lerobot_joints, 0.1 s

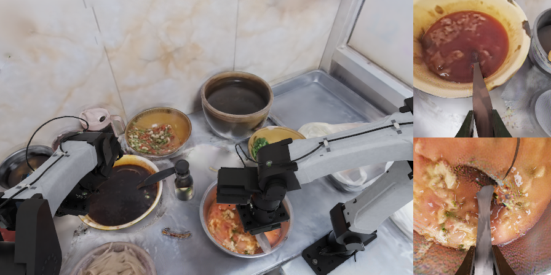R joints 57 79 52 -63 0 72, 118 -166 68, -1 -1 -100, -26 -96 1, 21. L joints -33 131 108 -80 -43 -109, 396 227 82, 23 66 -72, 95 -32 1, 21. Camera -74 84 710, 58 -34 -74, -50 -87 0
{"right_j1.pos": 56.5, "right_j2.pos": 79.5, "right_j3.pos": 51.6, "right_j4.pos": -62.7, "right_j5.pos": -0.2, "right_j6.pos": 71.8, "right_grip.pos": 23, "left_j1.pos": -32.5, "left_j2.pos": 130.6, "left_j3.pos": 107.6, "left_j4.pos": -79.7, "left_j5.pos": -42.8, "left_j6.pos": -109.2, "left_grip.pos": 23}

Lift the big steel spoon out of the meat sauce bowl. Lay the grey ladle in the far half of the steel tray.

{"right_j1.pos": 57.5, "right_j2.pos": 79.0, "right_j3.pos": 53.2, "right_j4.pos": -64.4, "right_j5.pos": 0.9, "right_j6.pos": 72.7, "right_grip.pos": 0, "left_j1.pos": -32.7, "left_j2.pos": 130.2, "left_j3.pos": 108.3, "left_j4.pos": -80.6, "left_j5.pos": -43.4, "left_j6.pos": -109.0, "left_grip.pos": 0}
